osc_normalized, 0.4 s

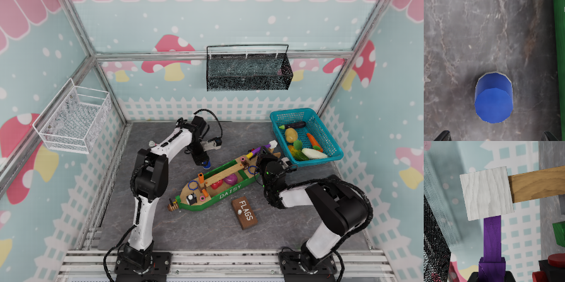R 415 -178 161, 100 0 -9, -9 17 -98, 16. L 426 92 76, 9 -25 -96, -94 -34 0, 65. Camera -118 47 886, 63 0 -78, 0 -100 0

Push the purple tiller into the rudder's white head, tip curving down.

[0.000, 0.001, -0.001, 0.000, 0.000, 0.000, 1.00, 0.000, 0.000, 0.000, 0.000, 0.000, 0.000, -0.39]
